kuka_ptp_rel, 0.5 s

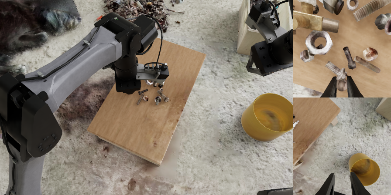R joints 5 89 103 -84 -5 -14, 319 -263 276, 30 12 -95, 34 -94 -1, 28. L joints -37 125 117 -82 1 46, 339 55 129, 1 0 -100, -99 -11 -1, 18. Camera 2 -3 723, 46 1 -89, 0 -100 -1

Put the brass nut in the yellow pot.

R: PTP_REL {A1 3.61, A2 2.42, A3 1.71, A4 -0.20, A5 0.61, A6 -0.74}
R: GRIP(26.7)
L: PTP_REL {A1 0.07, A2 -5.54, A3 -0.53, A4 0.27, A5 0.07, A6 -2.72}
L: GRIP(14.2)
